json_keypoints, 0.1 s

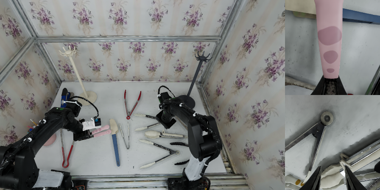R 319 -206 72, 9 6 -99, -73 -67 -11, 39. L 232 218 111, 4 -29 -96, -95 -32 5, 15. Camera -136 -58 891, 65 -2 -76, -2 -100 2
{"right": {"points": [307.7, -213.8, 191.6, 340.3, -186.2, 75.6, 297.2, -225.9, 69.1]}, "left": {"points": [227.2, 252.7, 226.0, 215.8, 212.3, 112.2, 248.7, 223.4, 110.3]}}

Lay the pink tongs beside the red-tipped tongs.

{"right": {"points": [299.6, -236.6, 201.0, 338.9, -198.1, 90.3, 304.3, -245.2, 77.7]}, "left": {"points": [258.6, 234.6, 235.8, 264.9, 198.9, 121.0, 282.4, 208.7, 120.7]}}
